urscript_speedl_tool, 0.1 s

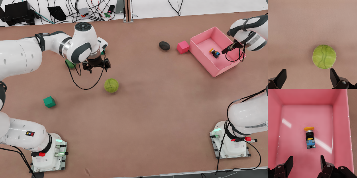R 600 987 778, -18 95 27, 85 1 52, 60. L -227 916 576, 0 100 -1, 100 0 7, 89. Camera 1115, -2 89 45, 100 2 0

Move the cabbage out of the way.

speedl(in_tool([0.005, 0.000, -0.002, 0.00, 0.02, -0.03]), a=5) # right
rq_move(82) # right
speedl(in_tool([-0.043, 0.094, 0.098, 0.00, 0.00, 0.00]), a=5) # left
rq_move(1) # left
